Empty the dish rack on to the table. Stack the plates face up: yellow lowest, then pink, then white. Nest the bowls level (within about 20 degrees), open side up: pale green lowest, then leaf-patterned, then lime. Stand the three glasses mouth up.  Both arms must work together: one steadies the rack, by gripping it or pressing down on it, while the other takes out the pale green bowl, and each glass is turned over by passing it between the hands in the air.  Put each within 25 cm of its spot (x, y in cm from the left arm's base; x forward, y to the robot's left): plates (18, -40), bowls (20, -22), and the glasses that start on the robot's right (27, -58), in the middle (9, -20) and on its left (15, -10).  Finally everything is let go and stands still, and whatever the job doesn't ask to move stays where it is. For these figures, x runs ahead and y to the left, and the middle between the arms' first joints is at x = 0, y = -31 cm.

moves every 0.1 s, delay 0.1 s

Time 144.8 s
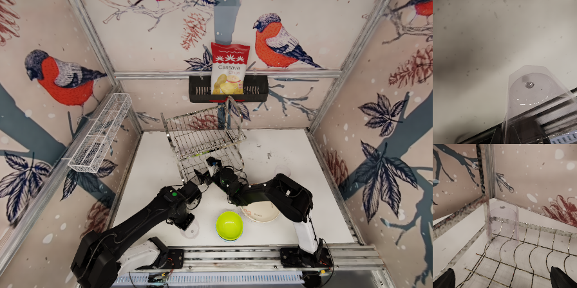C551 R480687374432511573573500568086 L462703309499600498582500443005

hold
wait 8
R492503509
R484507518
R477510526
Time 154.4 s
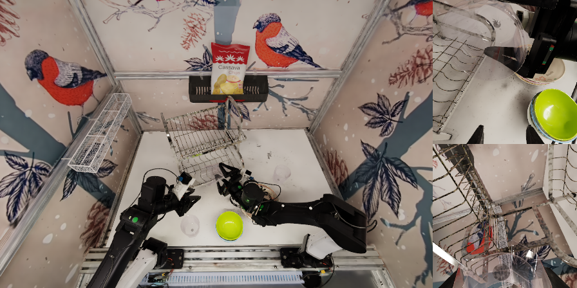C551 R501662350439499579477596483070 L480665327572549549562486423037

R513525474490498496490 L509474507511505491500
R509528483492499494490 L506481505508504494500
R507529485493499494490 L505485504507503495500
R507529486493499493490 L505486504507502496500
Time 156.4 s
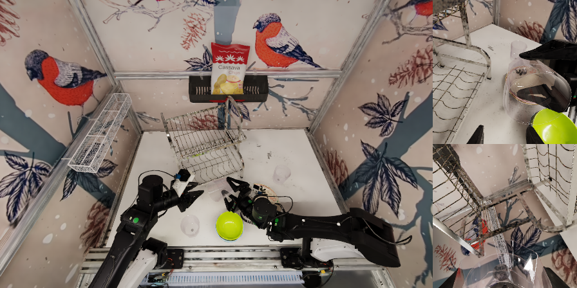C551 R507666336436508576476592470070 L483657329579535550557489418037

R500503501
hold
hold
hold
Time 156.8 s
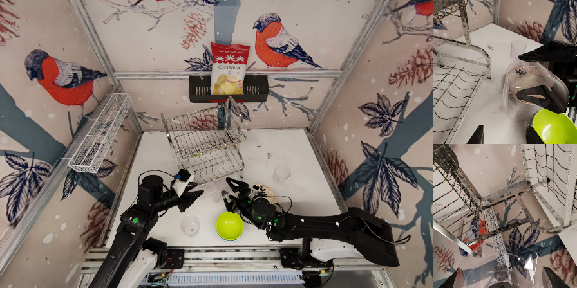C551 R507667336436509576476592469070 L483658329579536550557489418037

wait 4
L509504505
L518508510499501500500
L526511515
L528509519
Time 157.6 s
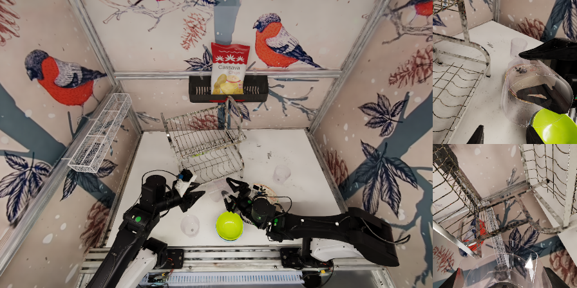C551 R507667336436509576477592469070 L485661330579538549557488418037

L527505522503498499500
L527500523505497498500
L519495518505497497463
L510492512505498497463
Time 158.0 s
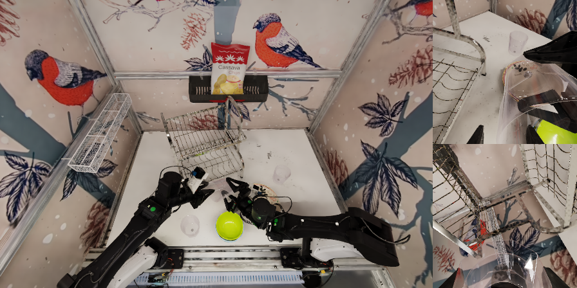C551 R507667336436509577476592470070 L494667334578542546556485418027

L503488508506498497483
L503489507509500500488
L502490506511501501489
L502490506512502501489
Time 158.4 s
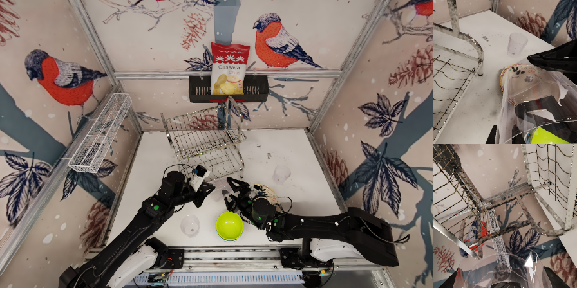C551 R508667337437508578477593471070 L495667335578542546558479421011

L502490507512502501490
R498500499 L502490506511502502490
R498500499 L502490505511502502490
R499515498496498495521 L504476507515502498490
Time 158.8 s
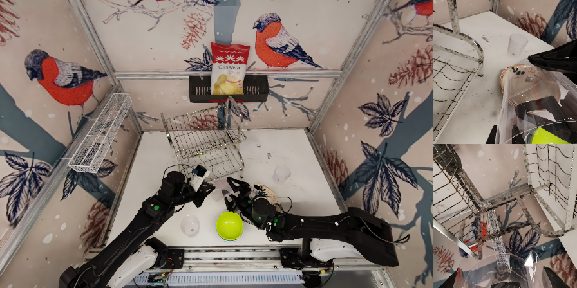C551 R508667337438508578477593472070 L495667335578541546558479421011

R501529497494498490521 L506462508519503494490
R500529497494498490518 L494459500518503495490
R503525499498500488500 L482467486505501494500
R504526500499500487500 L473466476499501492500
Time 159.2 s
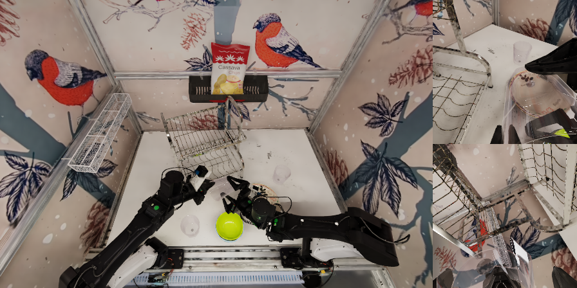C551 R507668336435509576475591467090 L495663337578536552556497417005

R505526501499501486500 L470465469495502491500
R518522505500502487500 L481480473487500494496
R532517509501502489500 L493494477479497498496
R542507512503502493500 L502511480471495501496
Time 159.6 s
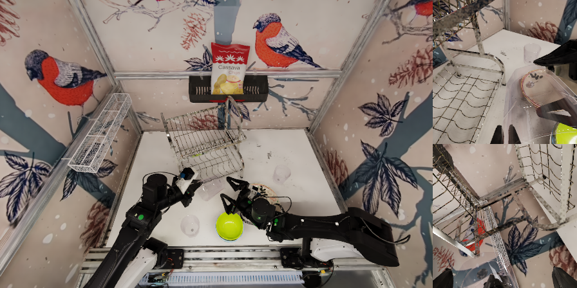C551 R508669336435511575476591466090 L484657334574533558560504420005

R544499513504501496500 L501523483467490504496
R540498511504499496500 L496528487466485505496
R537502509503498495500 L493526489467482505496
R523510504501498492500 L492522490468480505496
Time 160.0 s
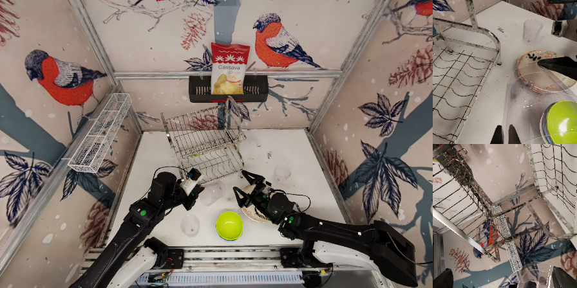C551 R523663341437504578468590470090 L485666332566553553564497423005

R509516499500497490500 L492518490469479504496
R499521497499497489500 L493517490470478504496
R499522499499498489500 L492519489470477504496
R501520500499500490500 L492520487470477505496
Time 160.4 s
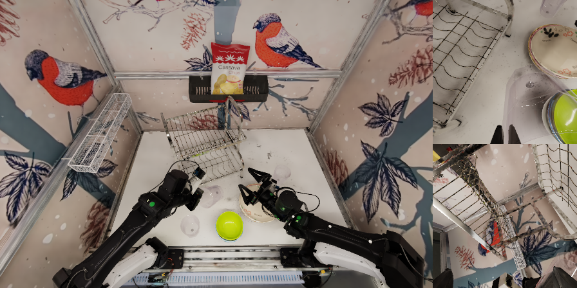C551 R527661341436502577468590470090 L483674332550572548574493433005

R502519500500500490500 L492520487470476506496
R502517500500501492500 L492520486471476506496
R502511501500501494500 L492521485471475507496
R501505501 L491522483471475508496
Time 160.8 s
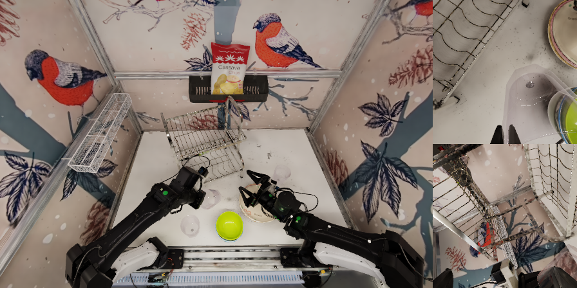C551 R527666341435507576475592470090 L482683333533586539583492445005

R502500502 L491523482471475509496
R501498501 L490524481471476511496
R501497501 L489526480471476512496
R501497501 L490530479471479514496
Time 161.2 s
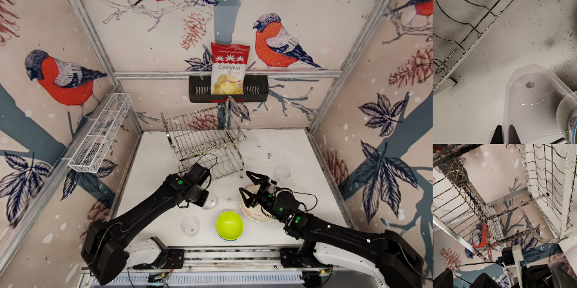C551 R527667341435509576477593470090 L481692333517595525590495457005

R500497501 L490533477470481516496
R500497501 L490530476473483514496
R500497501 L489525475476484513496
R500497501 L489510475482484509526
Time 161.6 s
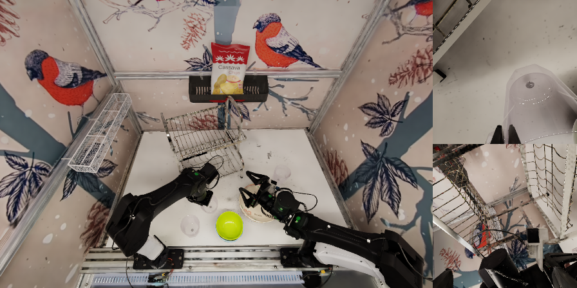C551 R527667341435509576477593470090 L481704333503600508593500463005

R500497501 L488505474485485507526
R500498500 L487503473485485507519
R500498500 L486500471485485507500
R500498500 L485500470485486507500
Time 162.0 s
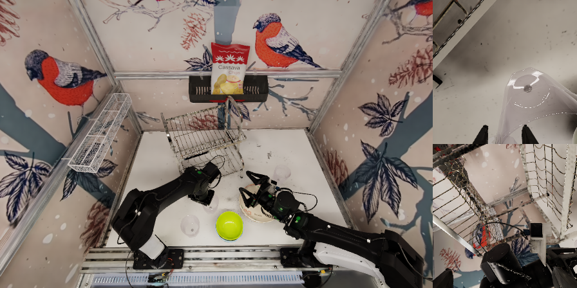C551 R527667341436509576477593470090 L482706335502600507593500463029

R500498500 L485500470485486507500
R500498500 L485500471486487507500
R500498500 L485499474487488507500
R500498500 L486485477492490504500
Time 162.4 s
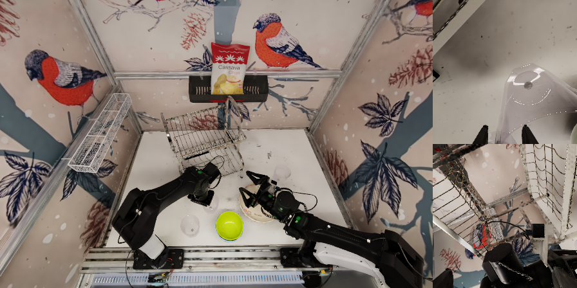C551 R527667341436509576477592470090 L482707333501600503595500468029

R500498500 L487474480496492501500
R500498500 L488467483500494499500
R500498500 L489465486502495498500
R500498500 L489470487501496499500
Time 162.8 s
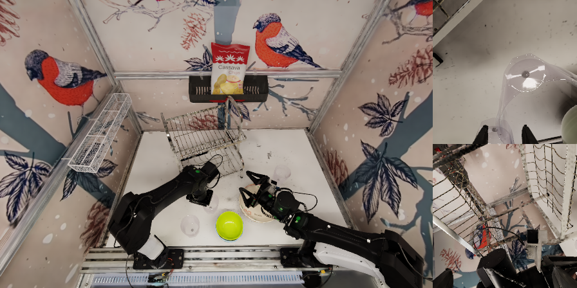C551 R527667341436509576477592469090 L481701331504600503596497472029

R500498500 L487479485501497499530
R500498500 L486485483501497499530
R500498500 L485488482501497499517
L484493481500497500500
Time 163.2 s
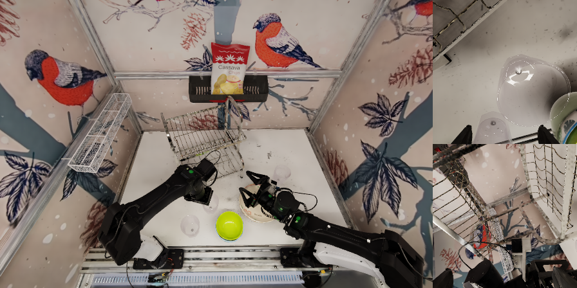C551 R527667341436509576477592469090 L482693331510599511596494472059

L484498480499497500500
L484499481499497500500
L485498481500497500500
L487500484499497501500
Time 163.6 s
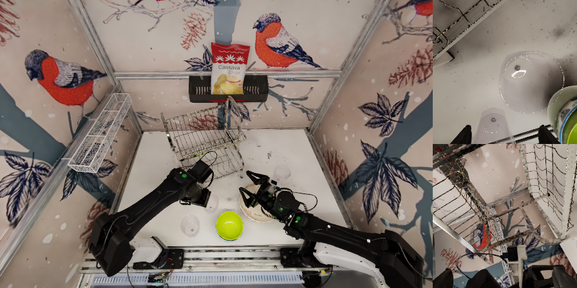C551 R527667341436509576477592470090 L480690329513598515596491472059

L488503486498497502500
L489506488496497503500
L489507488496497503500
L489506489496497503500
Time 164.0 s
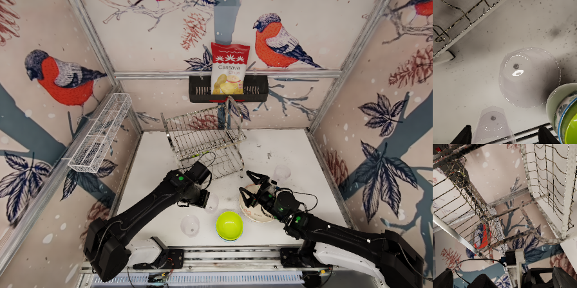C551 R527667341436509576476592470090 L479689328515597517595490472059

L489506489496497503500
L490505490497497503500
L492502493498498502500
L495501496
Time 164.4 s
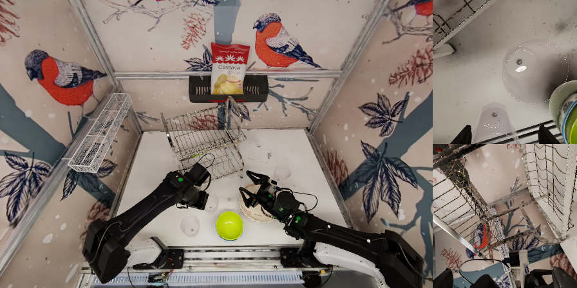C551 R527667341436509576476592470090 L478690326513598514596491474059

L497500498
hold
hold
hold
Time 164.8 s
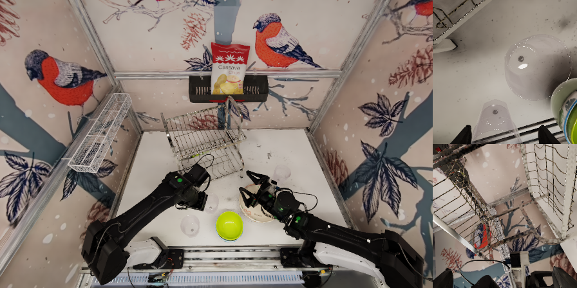C551 R527666341436509576476592470090 L477690325513598514596491474059

hold
hold
hold
hold
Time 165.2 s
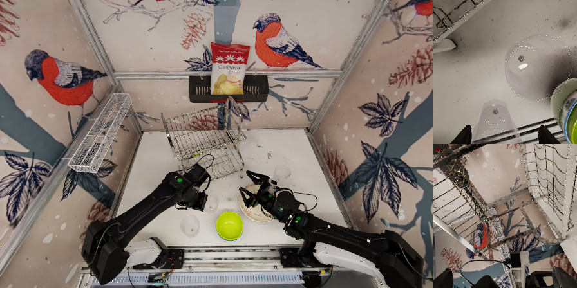C551 R527666341436509576476592470090 L477690325513598514596491474059

hold
hold
hold
hold
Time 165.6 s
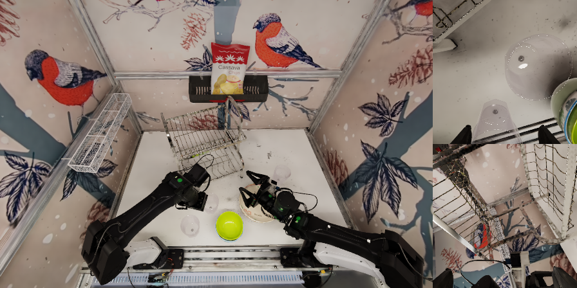C551 R527666341436509576476592470090 L477690325513598514596491474059

hold
hold
hold
hold
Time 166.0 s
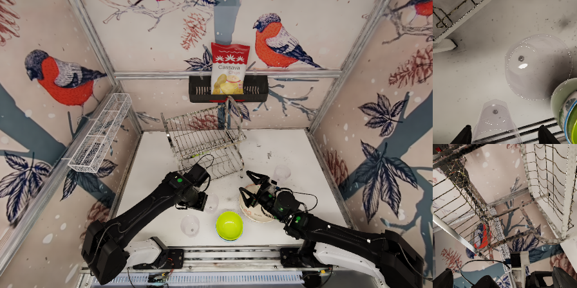C551 R527666341436509576476592470090 L477690325513598514596491474059

done
